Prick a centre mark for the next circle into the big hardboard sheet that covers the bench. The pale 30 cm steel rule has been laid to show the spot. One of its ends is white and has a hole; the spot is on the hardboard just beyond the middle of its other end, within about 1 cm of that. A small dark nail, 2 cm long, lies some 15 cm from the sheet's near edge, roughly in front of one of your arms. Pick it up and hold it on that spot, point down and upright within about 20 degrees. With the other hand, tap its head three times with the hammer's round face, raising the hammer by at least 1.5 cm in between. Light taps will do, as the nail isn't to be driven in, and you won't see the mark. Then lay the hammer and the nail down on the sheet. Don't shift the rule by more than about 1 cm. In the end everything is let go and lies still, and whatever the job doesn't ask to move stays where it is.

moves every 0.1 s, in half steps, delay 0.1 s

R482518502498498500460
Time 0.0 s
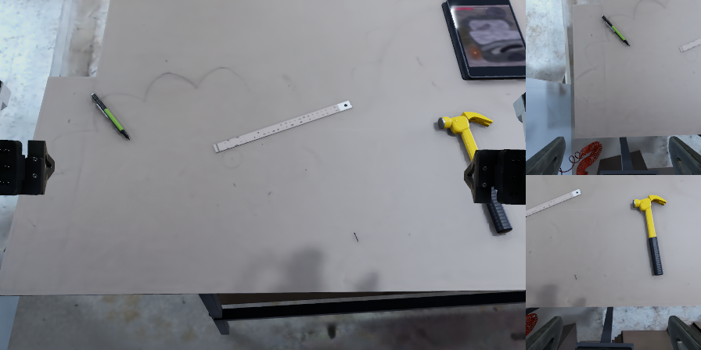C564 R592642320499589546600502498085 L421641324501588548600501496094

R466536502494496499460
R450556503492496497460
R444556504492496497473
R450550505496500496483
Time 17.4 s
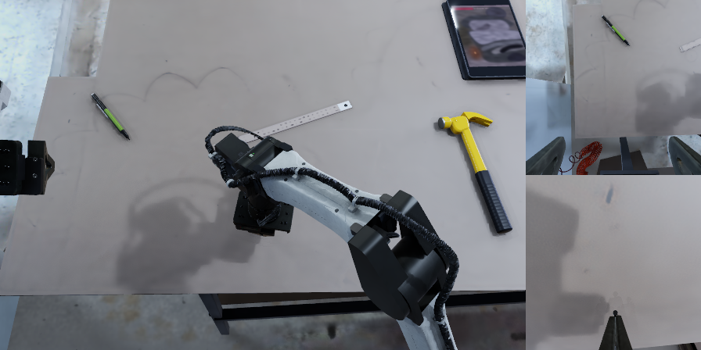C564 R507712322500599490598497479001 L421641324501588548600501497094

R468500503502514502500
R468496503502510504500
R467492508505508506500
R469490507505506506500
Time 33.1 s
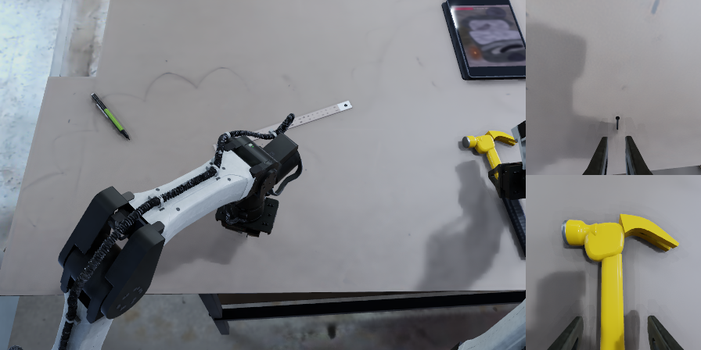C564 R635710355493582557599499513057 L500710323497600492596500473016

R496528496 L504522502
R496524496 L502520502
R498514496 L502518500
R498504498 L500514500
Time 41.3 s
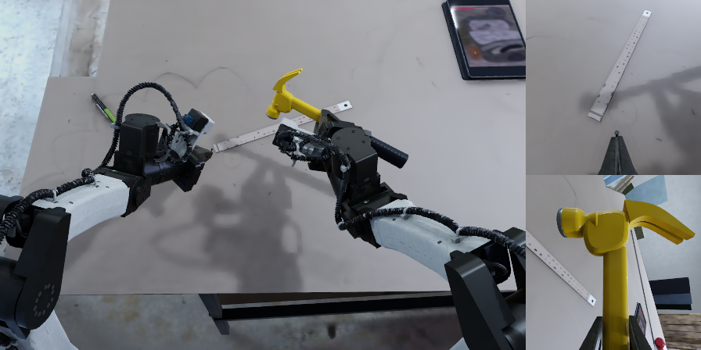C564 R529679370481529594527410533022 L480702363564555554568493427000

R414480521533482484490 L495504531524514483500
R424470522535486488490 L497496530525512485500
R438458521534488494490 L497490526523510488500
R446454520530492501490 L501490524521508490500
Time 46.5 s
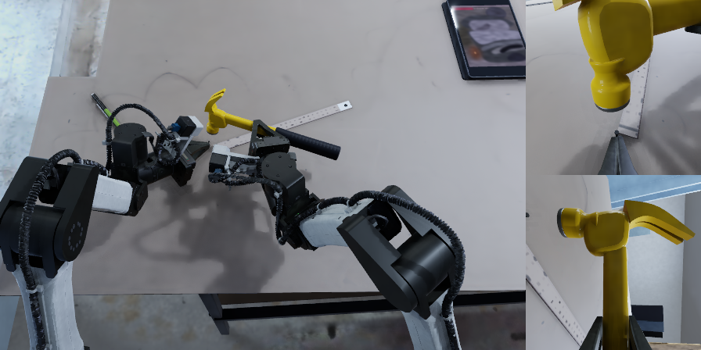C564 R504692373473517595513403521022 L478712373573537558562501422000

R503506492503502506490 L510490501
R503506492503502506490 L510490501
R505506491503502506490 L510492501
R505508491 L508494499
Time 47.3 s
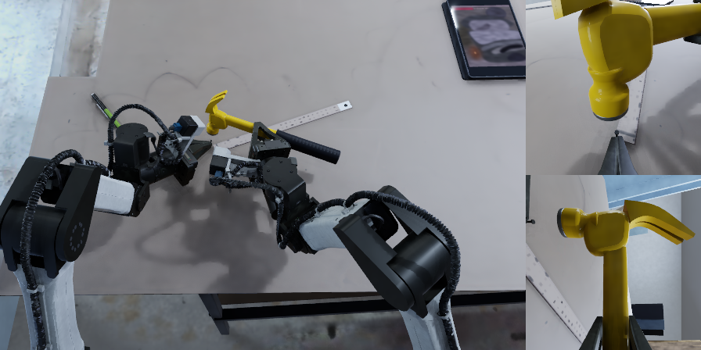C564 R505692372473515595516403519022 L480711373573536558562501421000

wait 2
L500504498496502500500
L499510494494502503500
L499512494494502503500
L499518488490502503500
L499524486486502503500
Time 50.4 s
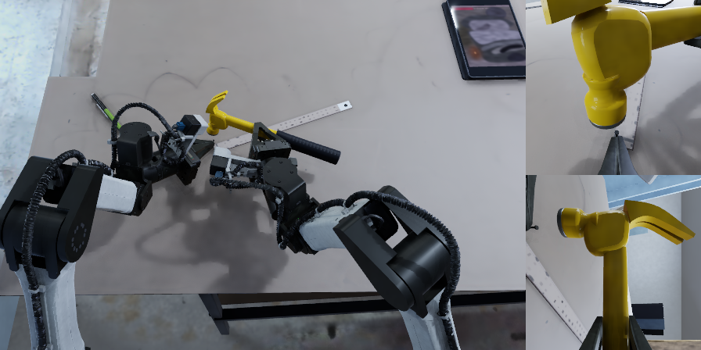C564 R505692372473514595516403519022 L481711373573536558562501421000

L498504496
L498504496
L498504496
L498504496
L500506496
L500504496
L500504496
L500504496
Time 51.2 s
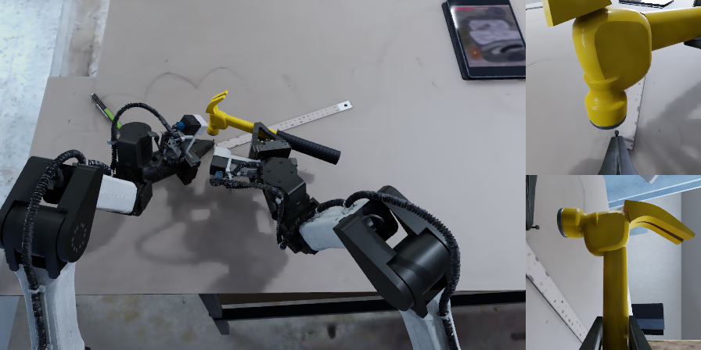C564 R505692372473514595516403519022 L481711373573536558562501421000

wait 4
L500506498496500500500
L499512494492500501500
L497512494492500501500
L497516492488500501500
L497522488486500501500
L497524488486500501500
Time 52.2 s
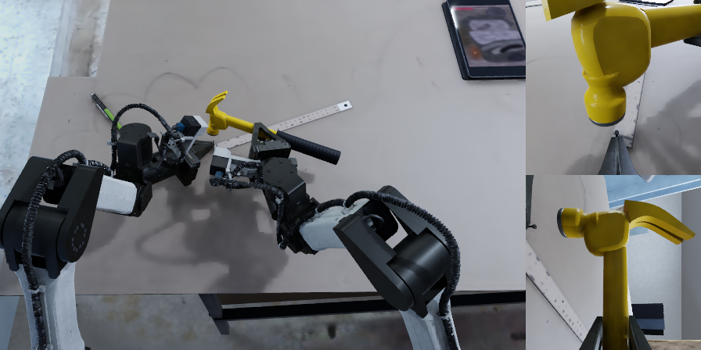C564 R505692372473515595516403519022 L481711372573537558562500421000

L497526486484500504500
L496530484482500504500
L496530484482500504500
L496530482482500504500
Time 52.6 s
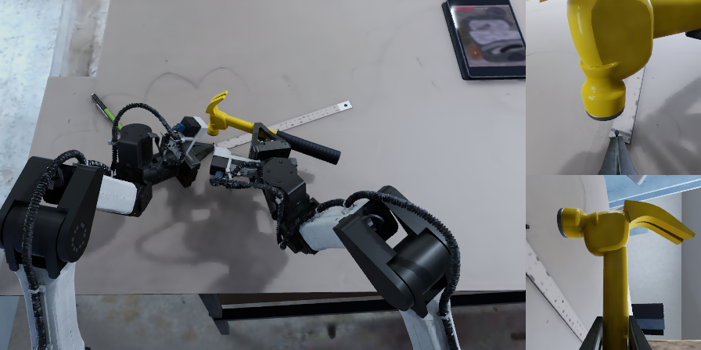C564 R505692372473515595516403519022 L481713372573539556562498422000

L496530482480502504500
L496530482480502504500
L496536478478502504500
L500500500500500500500
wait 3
R504528496488502497490
R505554491475502497490
R511578487466504487490
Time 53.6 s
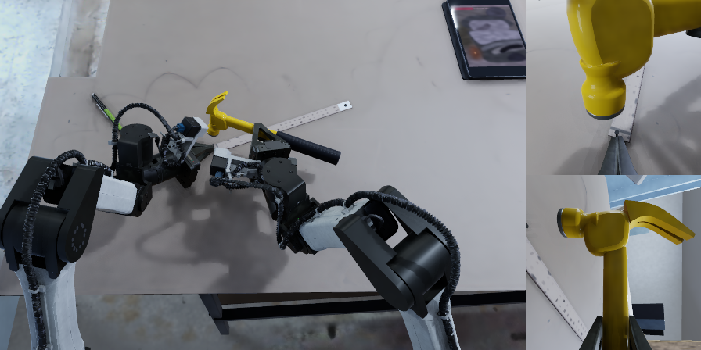C564 R505695371474518595514404522022 L481713372573539556562498422000

R516590482462504482490
R512568485472502487490
R509546489481502490490
R504516496494500497490
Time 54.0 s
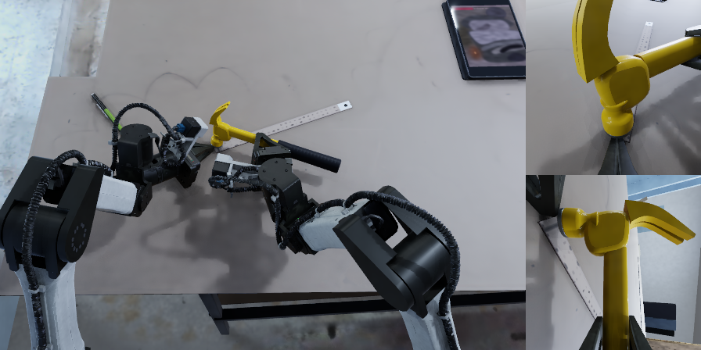C564 R506700370475527593513406531022 L481713372573539556562498422000

R498486504505500506490
R495458507516500514490
R491430511526500521490
R491432511526500521490
R493442509522500518490
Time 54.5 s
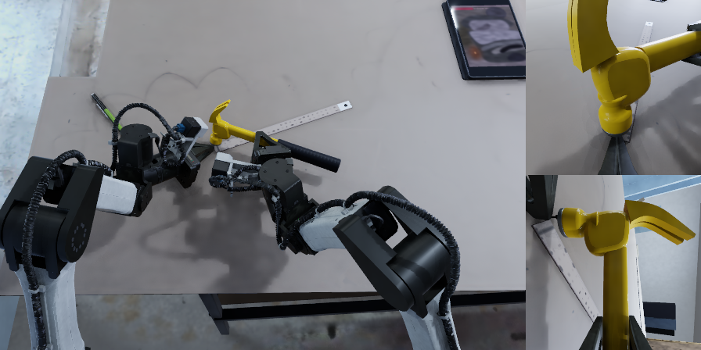C564 R506697371474521594517405526022 L481713372573539556562498422000

R498488502504500504490
R504528498489500491490
R509558491478500482490
R514582484469500473490
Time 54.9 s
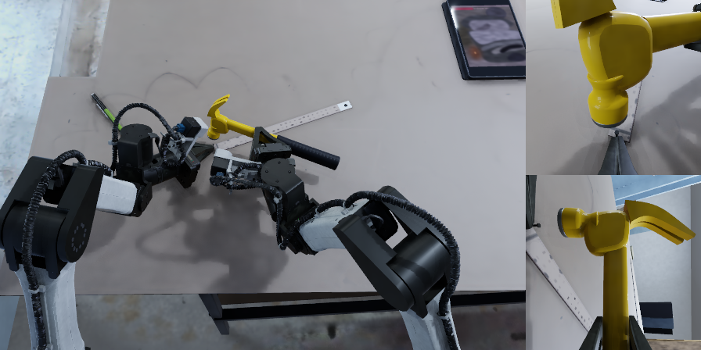C564 R506698371474522594516405527022 L481713372573539556562498422000

R513566487474500479490
R509544491482500486490
R502512498495500494490
R496484504506500503490
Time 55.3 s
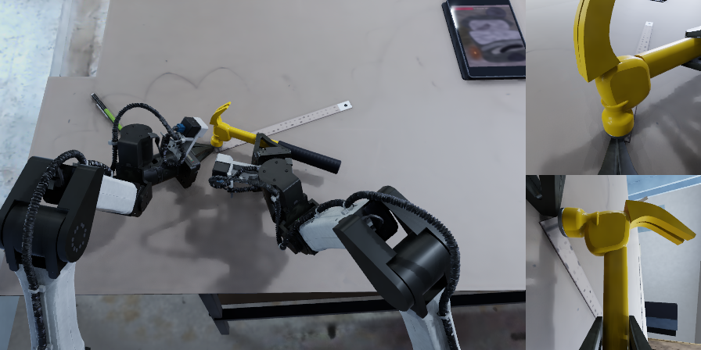C564 R506700370475527593514406531022 L481713372573539556562498422000

R495458509515500512490
R491430511526500521490
R491430511526500521490
R493440511522500518490
R498488502504500504490
R504528498489500491490
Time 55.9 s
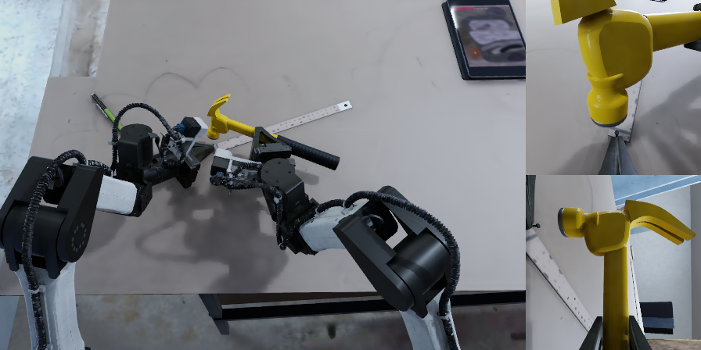C564 R505695371474519595519405524022 L481713372573539556562498422000

R509556489478500482490
R514578484469500475490
R513566487476500478490
R509542491484500486490
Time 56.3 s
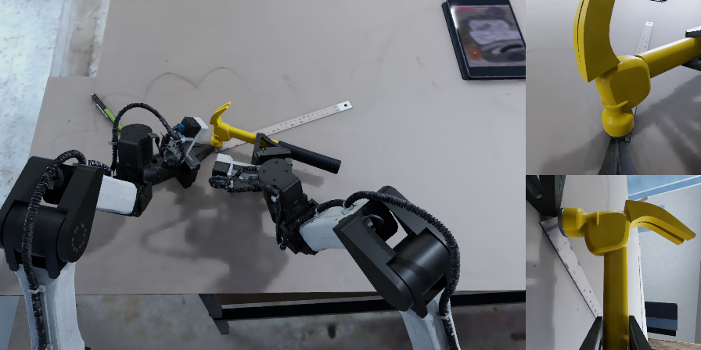C564 R506701370475527593514406531022 L481713372573539556562498422000

R507540491484500486490
R504514498495500492490
R498488504504500502490
R495464507513500509490
R491438511524500518490
R491440511524500518490
R493446509520500516490
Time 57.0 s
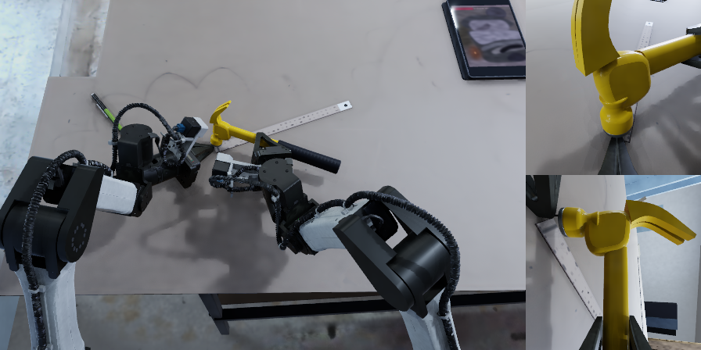C564 R506697371474522594518405527022 L481713372573539556562498422000

R495462507515500510490
R496472504511500507490
R496474504509500507490
R496476504509500505490
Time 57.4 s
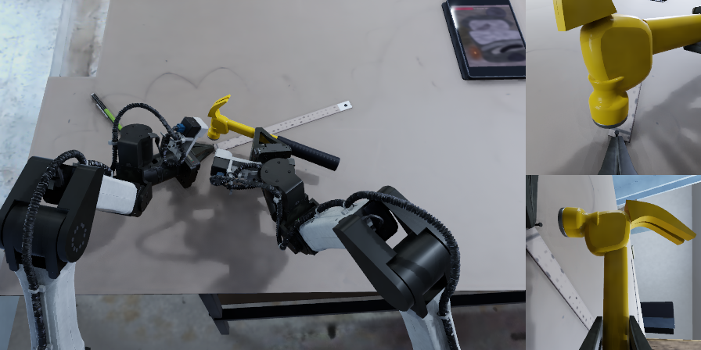C564 R505695371474519595519405525022 L481713372573539556562498422000

R496478504509500505490
R498484504506500503490
R498488502
R498494502
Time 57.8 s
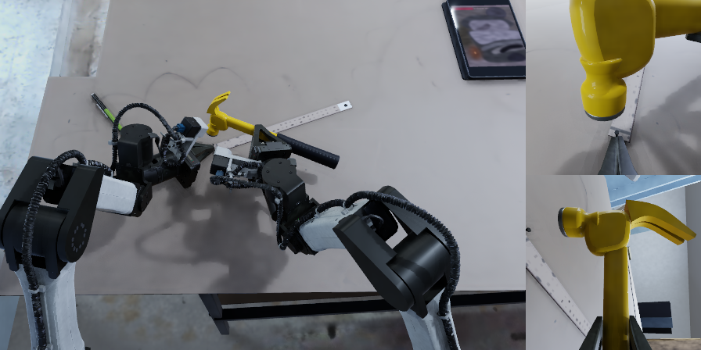C564 R505693371474516595521405522022 L481713372573539556562498422000

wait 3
R522494502496504504490 L498480496
R544488501493508509490 L495458494
R572486498486512516490 L491452491493500509500
R594482498478518522490 L489446487490502515500
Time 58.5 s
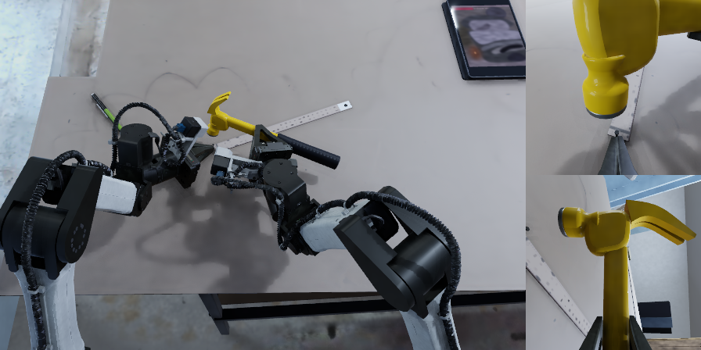C564 R507694370474517595522405523022 L481713370572542555562495422000

R599480502478520524490 L487446491492502519500
R599488502477520527490 L485450496492502523500
R596506496473520527490 L484454500493502527500
R598522492467518526490 L482456498491502527500
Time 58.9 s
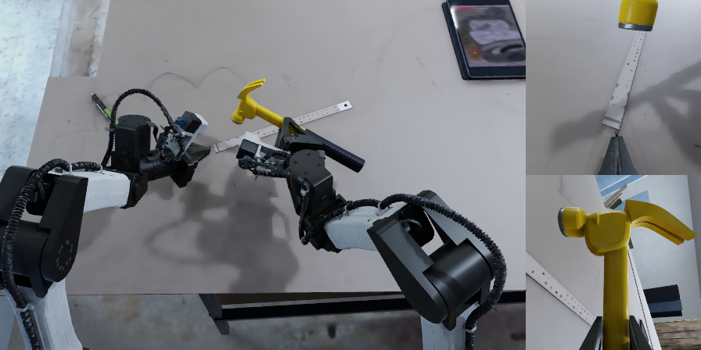C564 R522687372482519597536410525022 L479709368568554550562493422000

R601528489464518524490 L481456496491502527500
R601528489465518526490 L479458494491504527500
R601526487467518526490 L479460490491504529500
R569526487474512521490 L483462494496504523500
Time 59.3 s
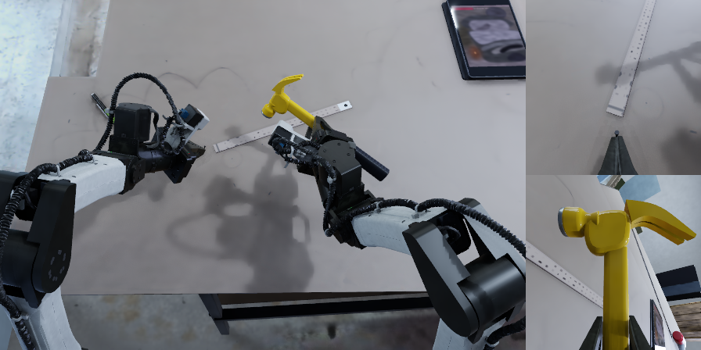C564 R538688373489529595549418530022 L476708367561566544563493423000

R569530483472512521490 L483462492496504521500
R573534482470512521490 L483460492496504523500
R586534479466514524490 L483454494495504525500
R573528482474514519490 L490452499500506518500
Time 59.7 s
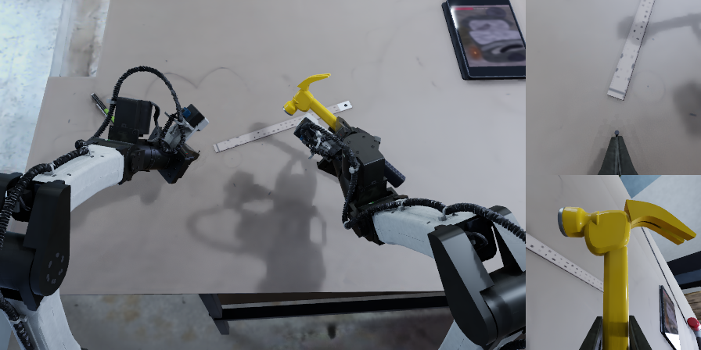C564 R548689372491536593558426534022 L472709365553576538564493423000

R576528482472516521490 L489454495500506518500
R574532480470514523490 L485458490496506521500
R584536477467514526490 L483456488495506525500
R568530479472512521490 L489456495500506518500
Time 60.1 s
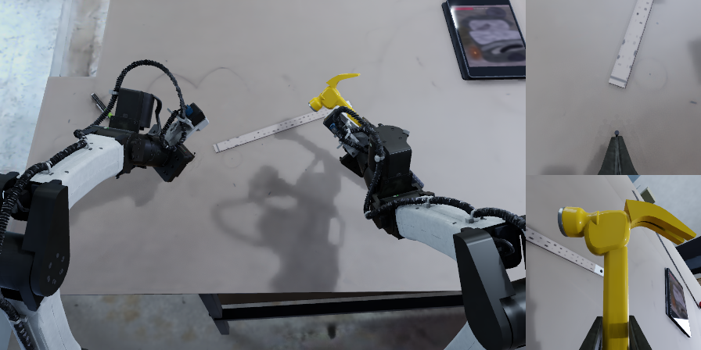C564 R560690372495543590567435535022 L470708363546583532564494423000

R570528480472514523490 L487462491498506520500
R568528481473514525490 L482468486494506521500
R576526482471514529490 L481466488491506525500
R561516485476512523490 L487468491496506519500
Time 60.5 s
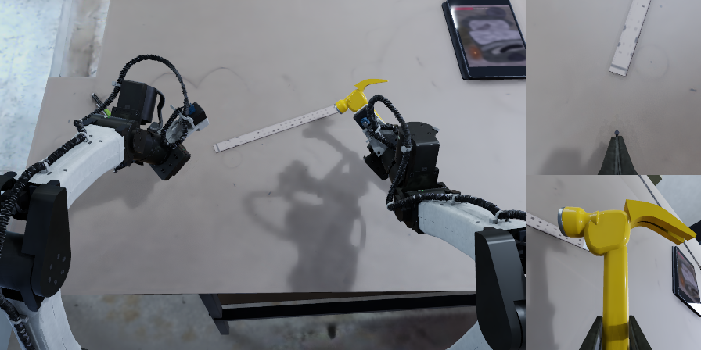C564 R572695371499552585575444535022 L468706362539588527564496423000

R563508491478514524490 L484478486492506521500
R562502493479514526490 L480492478486506524500
R570504495475514531490 L476490480485506526500
R586510493473518531490 L476496480483506528500
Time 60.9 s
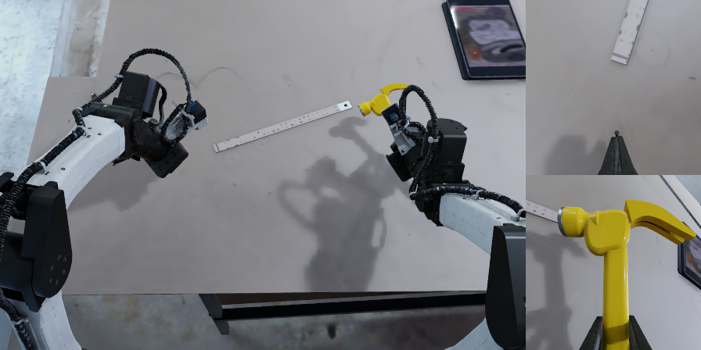C564 R584696371500558581582454533022 L465703360531592523563498423000

R589522488469520533490 L473508475479506528500
R579536484465518534490 L471514469477506531500
R572554478462516536490 L470514467475506531500
R570570476458514539490 L469512469475506531500
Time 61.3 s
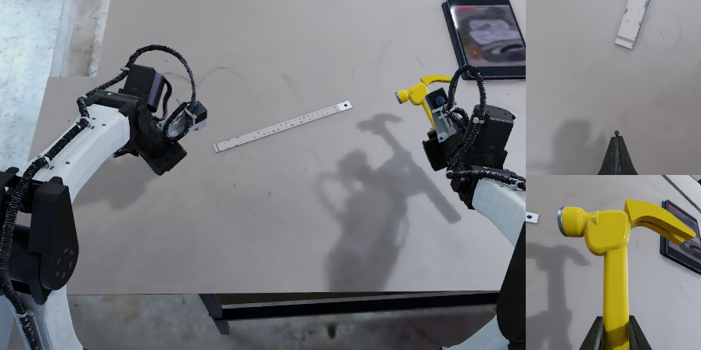C564 R601692373504562579590463525022 L462704358519597515563499423000

R565576471456514541490 L469510471477506531500
R563580469456516541490 L468516467475506531500
R553574470458516541490 L468518465475506531500
R541570469460514540490 L471518469477506529500
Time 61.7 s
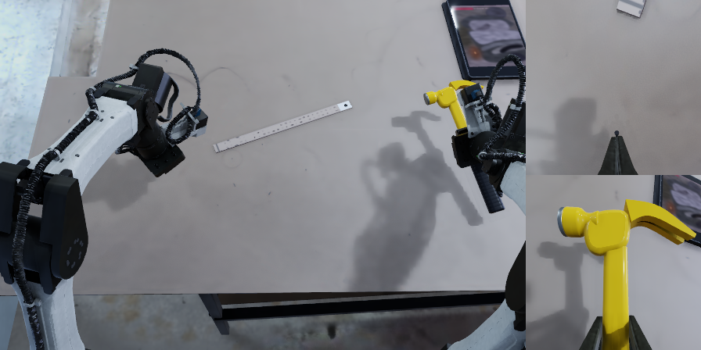C564 R615698372503571571595476519022 L458707356507600505563500422000

R523562467466510538490 L475512473482506522500
R510564465467508534490 L479510476486504518500
R502564466469506531490 L484510480488504515500
R501566470471506531490 L486514483489504513500
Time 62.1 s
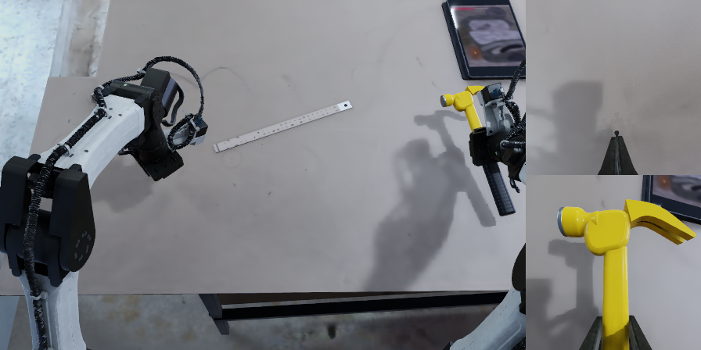C564 R621701372501575566597484516022 L456709354499600500563500422000

R501562468473506529490 L488514485489504511500
R500558466475506529490 L488512485489504511500
R499552468477506527490 L490508485491504511500
R495548470477504527490 L491506487491504509500
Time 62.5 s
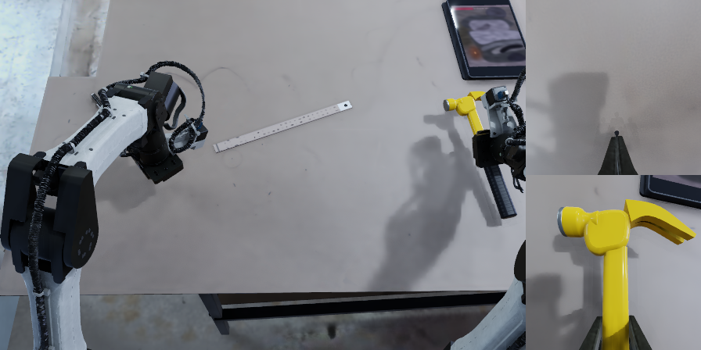C564 R624704372500577564598488514022 L455712353496600497562500422000

R489550471478504524490 L493506487493504507500
R487554469478504524490 L493510487493504507500
R484554467478502524490 L493510487493504507500
R484552467480502524490 L493510487492504505500
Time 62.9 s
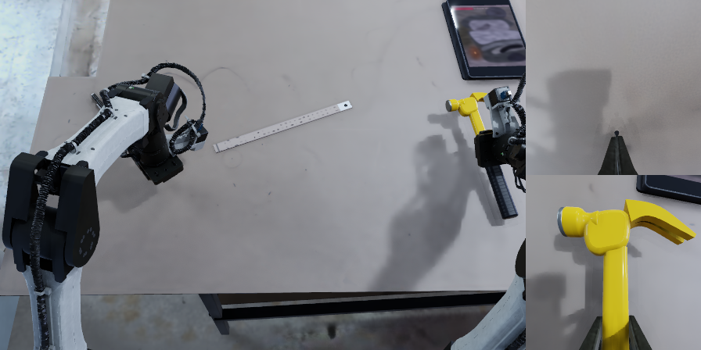C564 R625706372500578563598489514022 L455712353495600497562500422000

R484546467480502522490 L495508488492504505500
R485542469482502522490 L495508488492504505500
R485542469482502522490 L495506488492502505500
R483542470482502522490 L495506488494502505500
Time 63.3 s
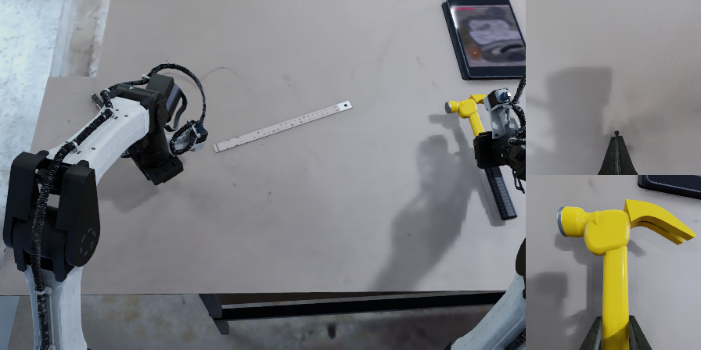C564 R625707372498578562599491514022 L455713352495600496562500422000

R485538469482502520490 L495502488494502505500
R485532473484502516490 L497500490496502504500
R486518479487502511490 L497500490
R488508485491500507490 L499500494
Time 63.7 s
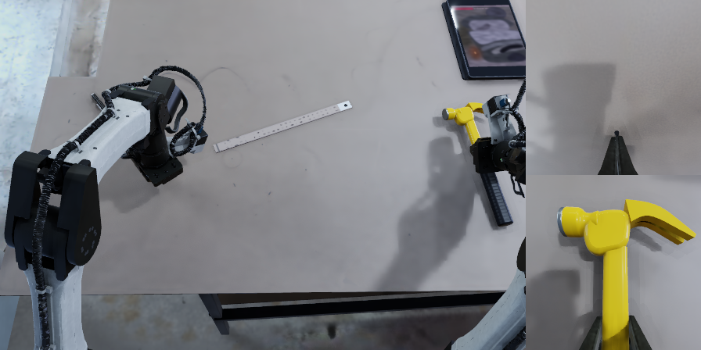C564 R624711369494581558599498513022 L454713352493600495562500421000

R493502491494500505490
R495502494
R498502496
hold
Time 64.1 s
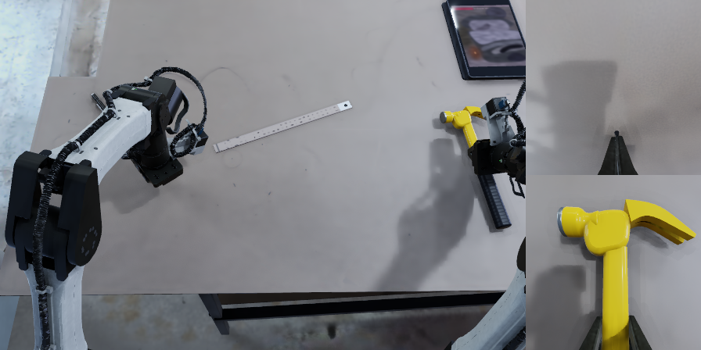C564 R623711368492582557599500513022 L454713351493600494562500421000

hold
R500506498498500498490
R500512498
R500516498496500500490
R498520496
R498526496494500501490
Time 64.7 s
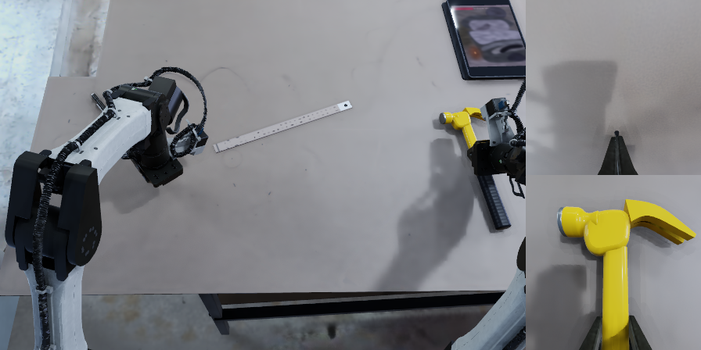C564 R623712368492583556599501513022 L454713351493600494562500421000

R497524494
R498518496
R498518496
R498518496
R498518496
R498518496
R498518496
R500516496
R500514496
R502514496
R500500500500500500490
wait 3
R500500500500500500540 L500496500500500500540
R500498500500500500540 L500494500500500500540
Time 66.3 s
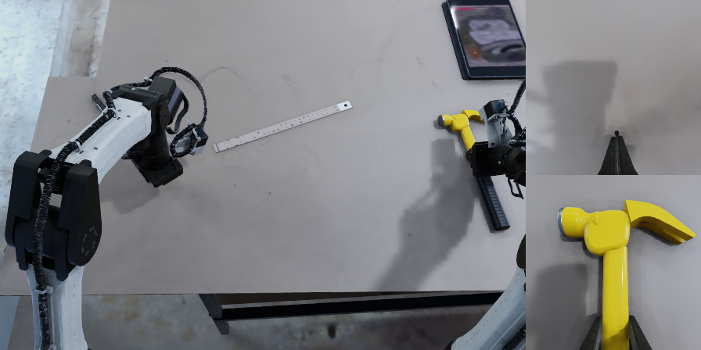C564 R623713368492583555599501513030 L454713351493600494562500421015

R500494498500500500540 L500482500500500500540
R497492494498500502535 L500472500500500500540
R497468494496500502529 L500442498500500498540
R495444494496500502513 L500412500502500498528
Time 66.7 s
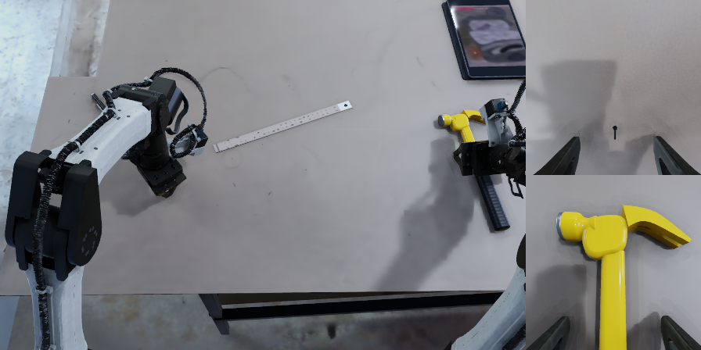C564 R623712369492582557599500513093 L454712350492599492562499421083

R490404481 L497380492502500498512
R482374462494500503500 L494358481
R477356450492500503500 L491354471
R477346450 L490356467
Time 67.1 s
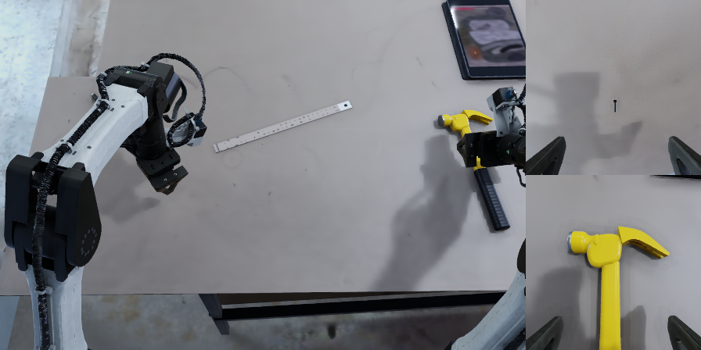C564 R623700369493582557599500513093 L454700350492599491561498421094

R481392456494500503500 L491392473
R481448454488500505500 L494426479
R479490454485500508500 L494452485
R482500460487500507500 L497460490
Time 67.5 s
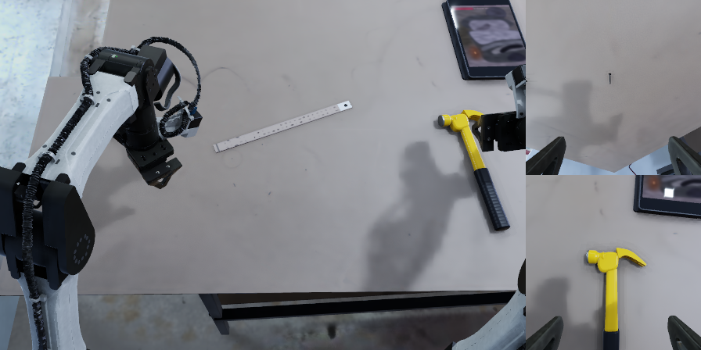C564 R623687368493581559599499513093 L453691347491599490561497421094

R484494467490500505500 L498460496508500497500
R487492469492500505500 L500460498510500497500
R487492473492500503500 L500462500510500497500
R490490479 L500468502508500497500
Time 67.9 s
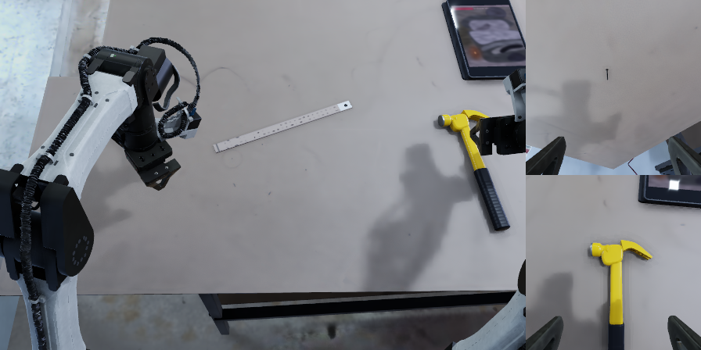C564 R622687366492582556599501513093 L453688347492599491561498421094

R494494485 L500482502
R497502490
R497508494 L500508498
R500510496 L500508500
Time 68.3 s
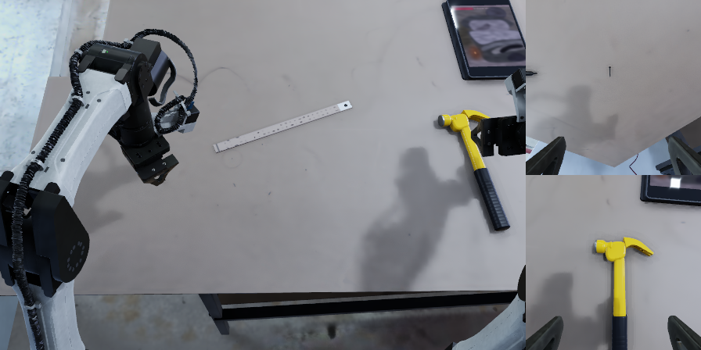C564 R621685364492583556599501513093 L453685347493600494561500421094

R500506498 L500508500
L500508500
L500506500
L500506500
L502506500
L502506500
L500506500
L500506500
L500506500
L502506500
L502506500
L502506500
L500506500
L500506500
L500506500
L502506500
L500506500
L500504500
L500504500
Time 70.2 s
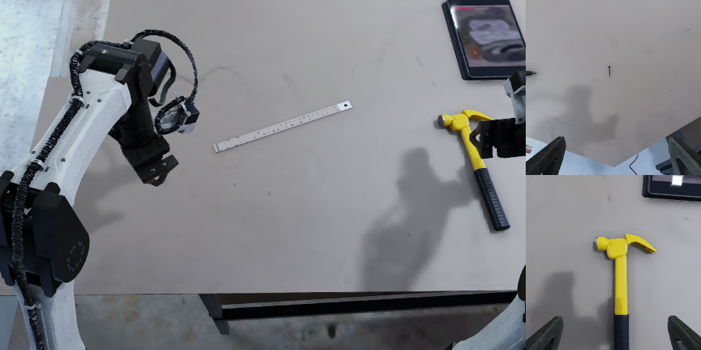C564 R621686364491583555599502513093 L453685347492600494561500421094

hold
hold
hold
hold
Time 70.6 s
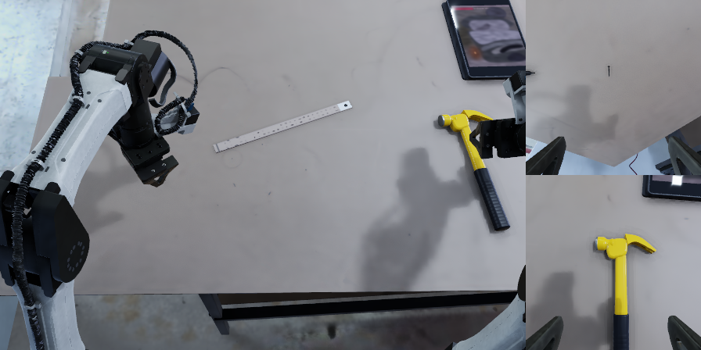C564 R621686364492583555599502513093 L453686347492599493561499421094

done
